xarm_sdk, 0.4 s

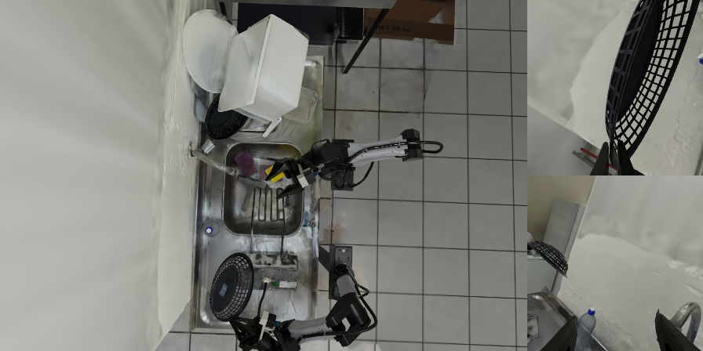R 313 -99 527, 76 61 24, 51 -78 38, 64. L 426 323 459, 77 -61 20, -19 -51 -84, 6. Camera 345 -62 1480, 0 -8 -100, -100 -4 0
right.set_servo_cartesian([312.8, -98.8, 526.8, 57.2, -63.4, 158.9])
right.set_gripper_position(591)
left.set_servo_cartesian([425.8, 323.3, 459.0, -76.9, -30.1, -135.0])
left.set_gripper_position(56)

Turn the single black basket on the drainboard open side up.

right.set_servo_cartesian([321.4, -71.3, 527.6, 54.2, -56.2, 167.6])
right.set_gripper_position(569)
left.set_servo_cartesian([407.7, 268.2, 488.8, -67.8, -36.5, -140.5])
left.set_gripper_position(0)
